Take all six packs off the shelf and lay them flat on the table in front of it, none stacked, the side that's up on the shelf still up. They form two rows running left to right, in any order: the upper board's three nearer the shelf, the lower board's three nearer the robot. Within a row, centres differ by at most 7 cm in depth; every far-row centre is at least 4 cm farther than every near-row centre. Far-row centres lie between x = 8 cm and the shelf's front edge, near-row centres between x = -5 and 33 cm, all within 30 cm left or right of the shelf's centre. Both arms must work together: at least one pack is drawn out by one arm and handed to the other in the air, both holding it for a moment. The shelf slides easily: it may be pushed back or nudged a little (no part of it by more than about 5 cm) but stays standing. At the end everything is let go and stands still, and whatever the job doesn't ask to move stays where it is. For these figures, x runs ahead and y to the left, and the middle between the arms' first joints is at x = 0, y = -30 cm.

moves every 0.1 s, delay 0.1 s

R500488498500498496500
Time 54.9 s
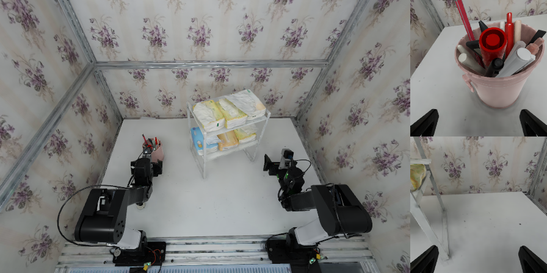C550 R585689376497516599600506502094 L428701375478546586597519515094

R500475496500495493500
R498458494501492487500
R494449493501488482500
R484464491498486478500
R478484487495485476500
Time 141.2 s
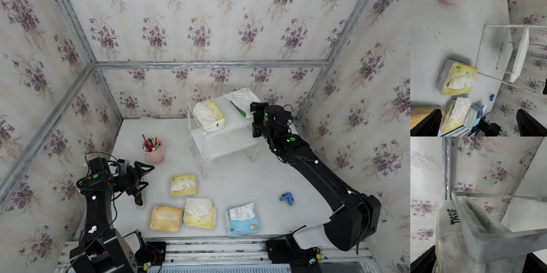C550 R549635393485531594522594473092 L443677342563556554540417538086

R500522504501499501500
R495522495
R490521486498497500500
R489520475496496500500
R488520467494495501500
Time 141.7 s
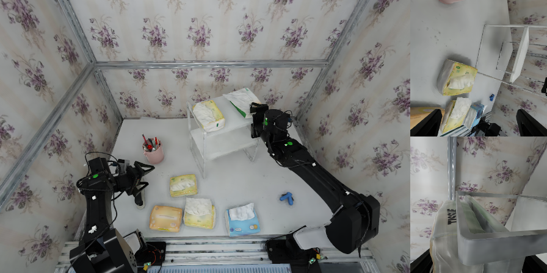C550 R547636392483524596519596479092 L443677342563556554540417538086

R494522463492494502500
R501523463491494504500
R506523466491494504500
R505523470491494504500
R502522481492496502500
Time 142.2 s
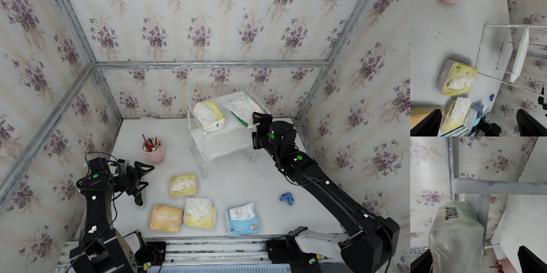C550 R547636378476526594515596477092 L443677342563556554540417538086

R499522491492497501500
R497507499493498501477
R497492502494499502477
R494483510494499503471
R491479518495500504483
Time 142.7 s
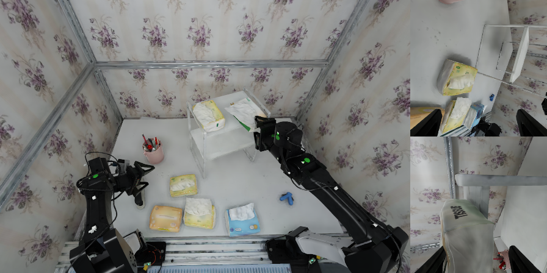C550 R547633374474528592512596474067 L443677342563556554540417538086

R492487514498500504460
R496496508500500504463
R500501502501500503471
R500499501500500502474
R500494501500500502475
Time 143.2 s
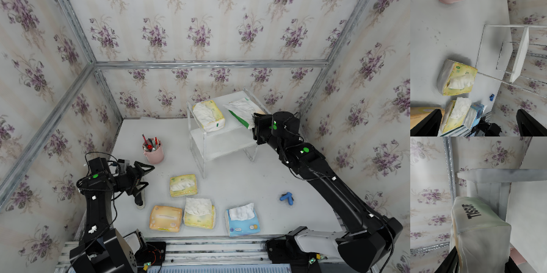C550 R545629378473531591511595471043 L443677342563556554540417538086

R500494501500500502475
R500495501
R499496503
R499497503
R499497503
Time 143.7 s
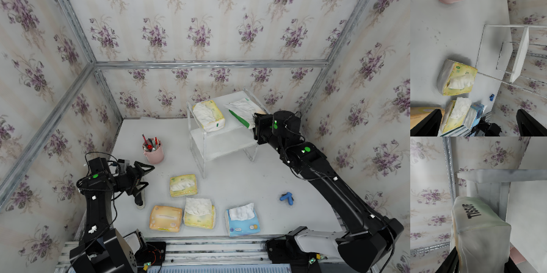C550 R545629377473532591510595470042 L443677342563556554540417538086

R499496503
R499496503
R499497503
R499497503
R500497503
R500497504
R499497503
R499497503
R499497503
R499497503
R499497503
R499497503
R499497503
R499497503
R500497503
R500497503
R500497502
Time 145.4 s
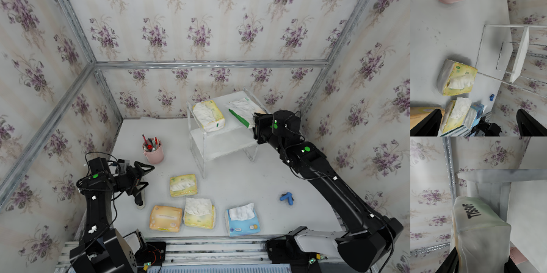C550 R545629378473532591509595470042 L443677342563556554540417538086

R500497501
R500497500
R500497500
R504491491
R508485481
R513482468502497500490
R517480456502495500490
R517481456502494500490
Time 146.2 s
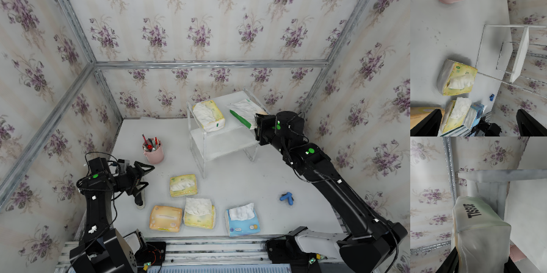C550 R547627374471532590509595469041 L443677342563556554540417538086

R516483457503491500490
R513487458502487498480
R512487457502484498481
R504495456502479498481
R496505457502474498482
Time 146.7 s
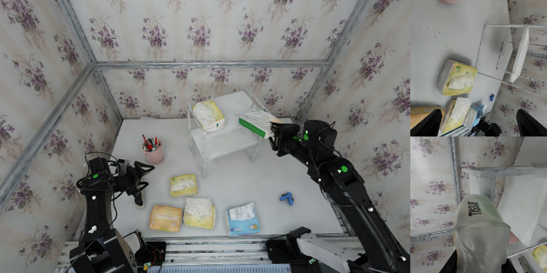C550 R555622358463532587511595470036 L443677342563556554540417538086

R484520467501472498490
R475531477501472497490
R472531485501474497490
R473527489504476498490
R475520491508477499490
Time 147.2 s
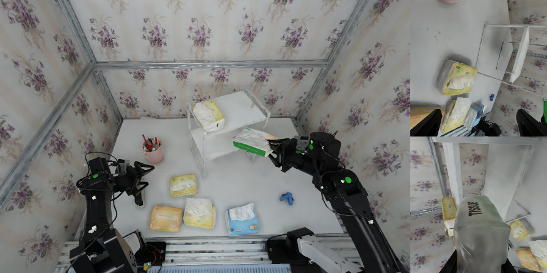C550 R552636349441540570521591465036 L443677342563556554540417538086

R477519493509479499490
R477519494509479499490
R476519495510478499490
R476520496510479500490
R476523497509479500490
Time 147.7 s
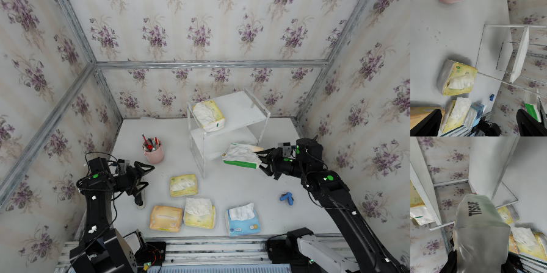C550 R545651346428544553530589466036 L443677342563556554540417538086

R476522497510478500490
R474521497510478500490
R473523496510477500490
R473524496511477500490
R473525497511477500490
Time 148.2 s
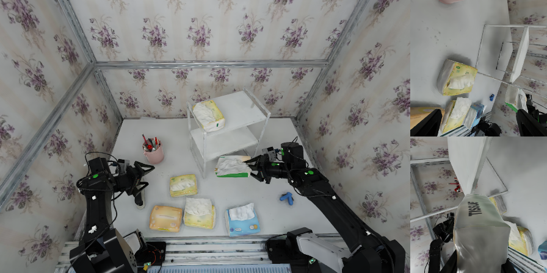C550 R538667345419548534539587471036 L443677342563556554540417538086

R473526497511478500490
R473525497511478501490
R473526497510478501490
R480514498510483502490
R480515498510484502490
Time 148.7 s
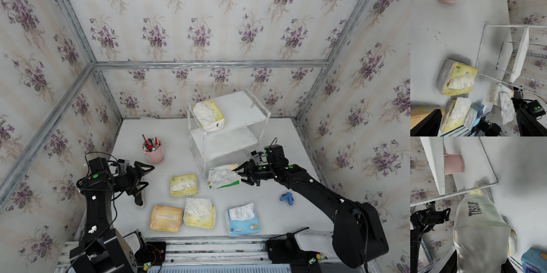C550 R530683345415551515548585479036 L443677342563556554540417538086

R480517498510484502490
R480519498509484502490
R484523498508487501490
R487522499509490502490
R489521499509493502490
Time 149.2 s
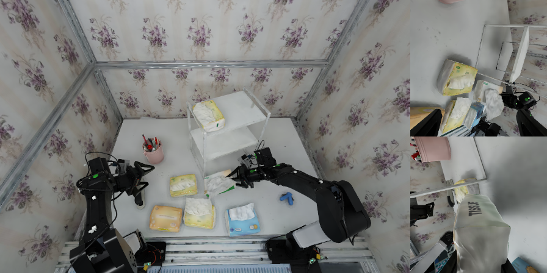C550 R525695345416554504553584487036 L443677342563556554540417538086

R491522498507494501490
R492517500507495501490
R493516500507497500490
R496515498505498499490
R499513496503499497490
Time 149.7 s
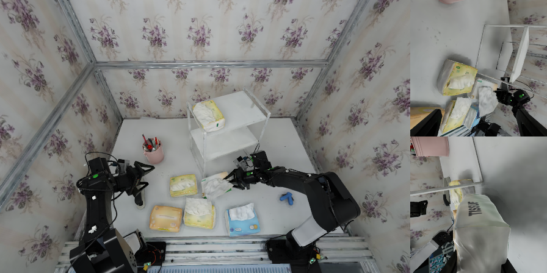C550 R522701345414551503551586494036 L443677342563556554540417538086

R500518495501499497540
R501523495500499496540
R512520494500499497535
R522507496503498499509
R528489497506500501505
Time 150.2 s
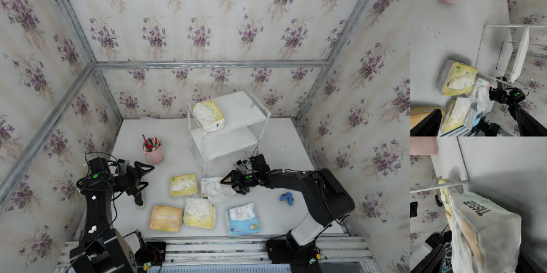C550 R524708344416554502554584492080 L443677342563556554540417538086

R532477496506501503500
R521453492507503505500
R511437491508506507500
R501429490509510508500
R496429491508515508500
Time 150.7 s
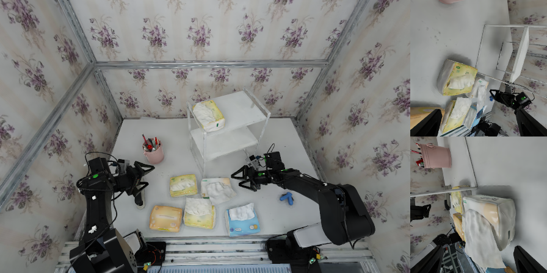C550 R534694346415550515550586495082 L443677342563556554540417538086

R493434494507518507507
R491437497507521506507
R491436502508524506507
R491430507511525506500
R492422512514526505500
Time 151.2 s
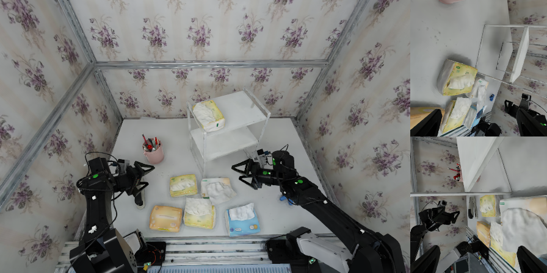C550 R530669342416541537543590496091 L443677342563556554540417538086

R494420513514527505500
R495422512514526504500
R497425512514526503500
R495437522514527502500
R492450534513528501500
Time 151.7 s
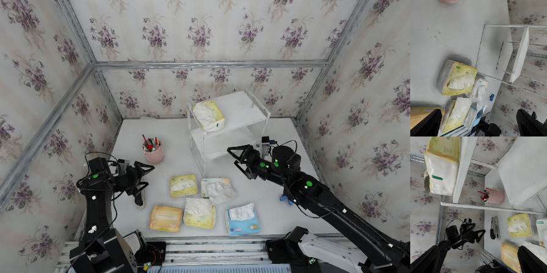C550 R522639343425527561537593504092 L443677342563556554540417538086

R495473534509524500500
R501482527508519501500
R506481518508513503500
R504477512508509505500
R500477510508507505500
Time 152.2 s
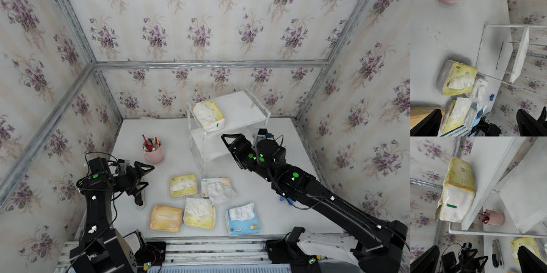C550 R519636353441527576542591501092 L443677342563556554540417538086

R498478510508506505500
R497479508507505505500
R498478504507503505500
R500477501507502505500
R500478500506502505500
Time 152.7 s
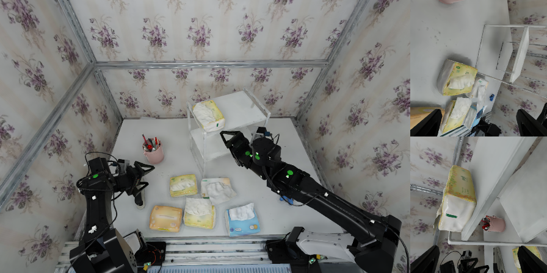C550 R518636357445525580542591500092 L443677342563556554540417538086

R500479499506501505500
R500479499506501504500
R500480499506501504500
R500480499505501504500
R500480499505501504500
R500480499505501504500
R500482499505501504500
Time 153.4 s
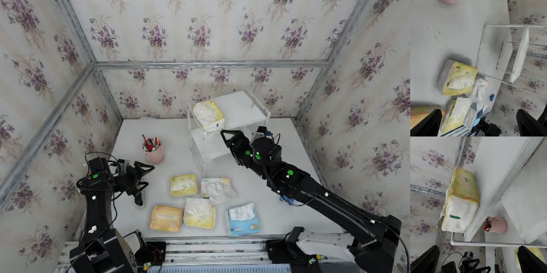C550 R518635357445524580542591501092 L443677342563556554540417538086

R500483499505501504500
R500485499505501503500
R500486498504501503500
R500487498504501503500
R501487498504500503500
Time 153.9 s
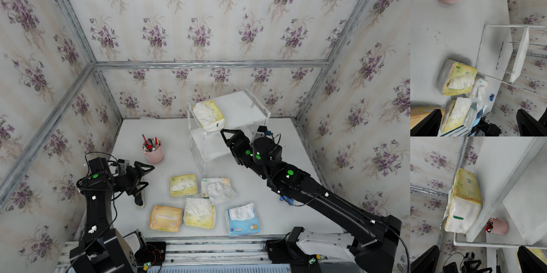C550 R518634357446523581541591502092 L443677342563556554540417538086

R501487499504500503500
R501487499504500503500
R501487499504500503500
R501488499503500502500
R501488499503500502500
R501488499503500502500
R501489499503500502500
R501490499503500502500
R501490499503500502500
R501490499503500502500
R499487502501501505500
R498484505499502508500
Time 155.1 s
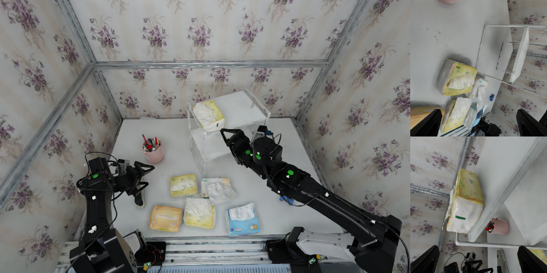C550 R518633357445522581540592502092 L443677342563556554540417538086

R494486513496503512500
R490494519493504515500
R485500528493503514500
R482501535495502512500
R486495527498501510500
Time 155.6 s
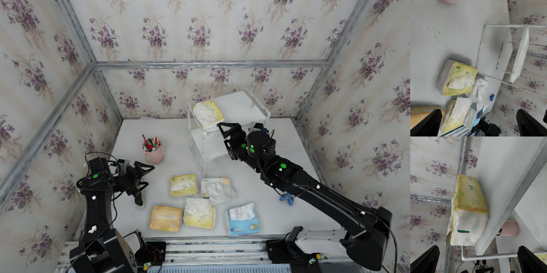C550 R514632364447522582530595494092 L443677342563556554540417538086

R485492527501500508500
R483489529502499506500
R486488525503499505500
R488493522502499503500
R489495518502499503500
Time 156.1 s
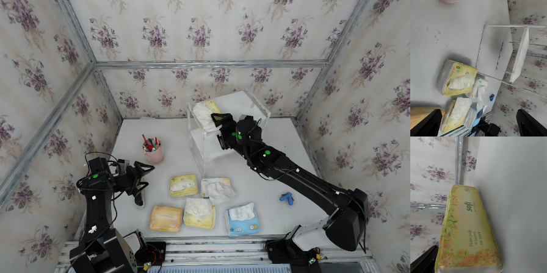C550 R508634375447521582525596491092 L443677342563556554540417538086

R493498514502498500500
R498506509502498496500
R503516502501497491500
R504524500500497487500
R505529500499497486500
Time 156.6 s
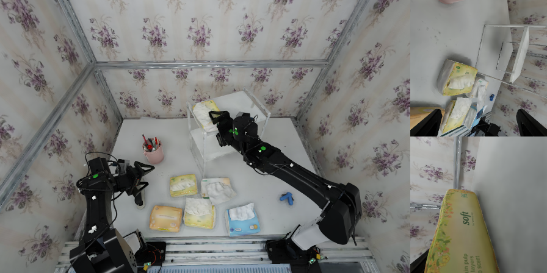C550 R506635379446522582527596492092 L443677342563556554540417538086

R505531500498497486500
R517531497497498488500
R528532494495499489500
R538532486493500491500
R542532479491502493500
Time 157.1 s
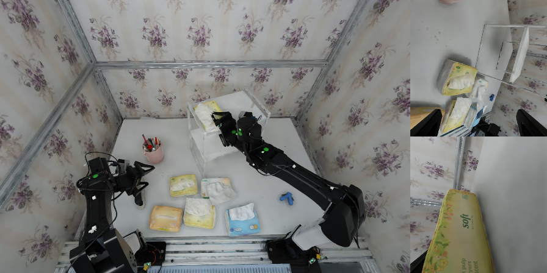C550 R510635379446521581531595497092 L443677342563556554540417538086

R529531467487503497500
R516531458484504501500
R507531459483505503500
R503530460484505503500
R505530474486505500500
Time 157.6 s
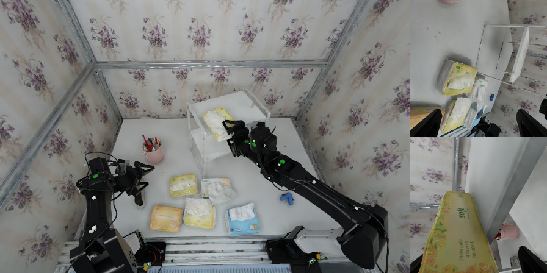C550 R518636367447523582525596489092 L443677342563556554540417538086

R507529486489504497500
R506514496490504498482
R504498499490504500482
R498490505490504500473
R492484512491504502483
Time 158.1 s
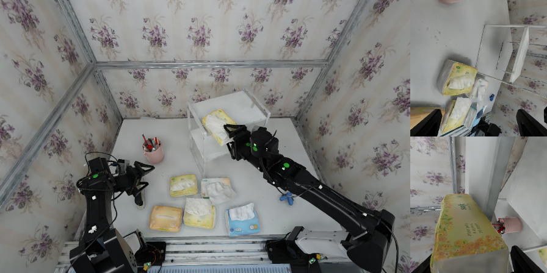C550 R518633363448526581518597481071 L443677342563556554540417538086

R493490510494503501460
R498498504495503500463
R503505499497502499478
R504516499495502496484
R503514499496501496485
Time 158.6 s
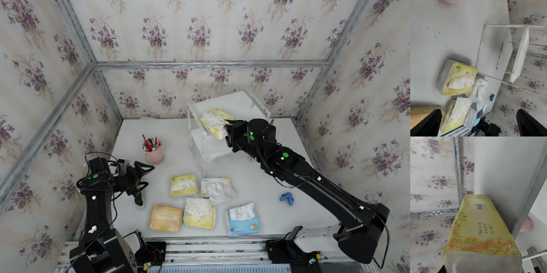C550 R515626366448526582513597478038 L443677342563556554540417538086

R503514499496501496485
R503514499496501496490
R503509499496501496490
R503504499496501496490
R503505499496501496490
R502506499497501496490
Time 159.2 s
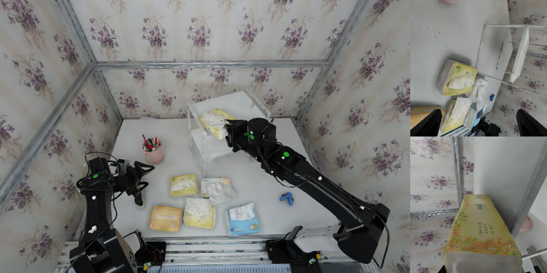C550 R515626366449527581513596477038 L443677342563556554540417538086

R502507500498501497490
R502507500498501497490
R502507500498501497490
R502507500498501497490
R502507500498501497490
R502507500498501497490
R502507500498501497490
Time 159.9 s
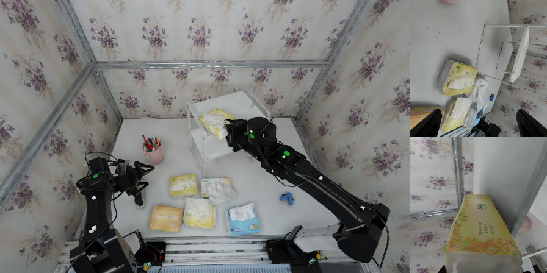C550 R515626366449528581514596476038 L443677342563556554540417538086

R502507500498501497490
R501507500498501498490
R501507500
R501507501
R501507500
R501507500
R501507500
R501507500
R501507500
R501507500
R501507500
R501507500
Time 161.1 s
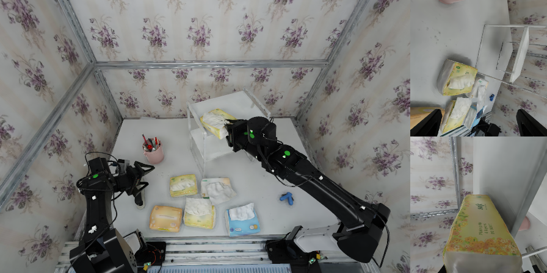C550 R516626366449528581514596475038 L443677342563556554540417538086

R501507500
R501507500
R501506500
R501506500
R509500493
R517494485
R525489475499499498490
R532484467500498499490
R529483468501497500490
R526477468502492501490
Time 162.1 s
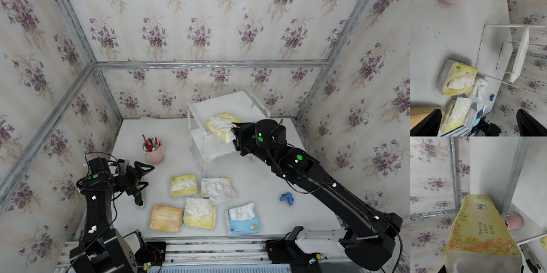C550 R522625359451532581517595472038 L443677342563556554540417538086

R523471469503488503490
R522466469505486504490
R519480472505482504490
R515495477505478505490
R512507482505476504490
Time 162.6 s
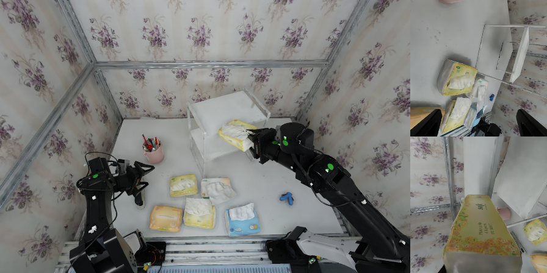C550 R535624351446537575521593469038 L443677342563556554540417538086

R506515484505474503490
R501513484507471504490
R501511484508471505490
R496495485511475506490
R495493485513475506490
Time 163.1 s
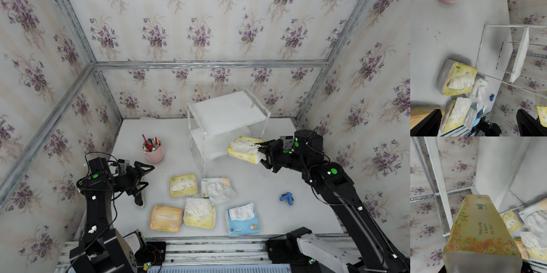C550 R544642349435546560528588463038 L443677342563556554540417538086

R497498486514474505490
R504509487513474504490
R501501490513478504490
R499503490512477503490
R500508491512475503490
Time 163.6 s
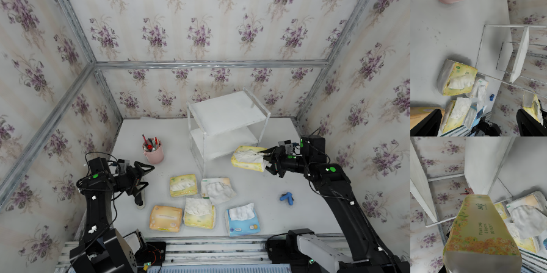C550 R548652347424546545534588467038 L443677342563556554540417538086

R505517492511474503490
R504511493511479503490
R502511492512479504490
R502512493513478504490
R506520497512477504490
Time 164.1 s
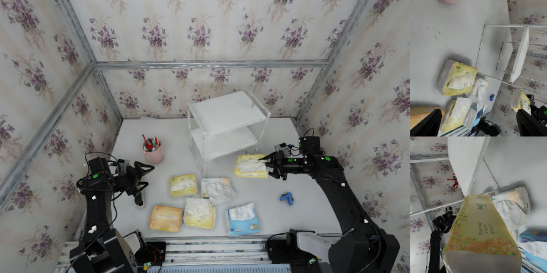C550 R552664345417549528542587473038 L443677342563556554540417538086

R505512499511481504490
R504508501514481505490
R504506504516481505490
R507515508514481505490
R506511507512485506490
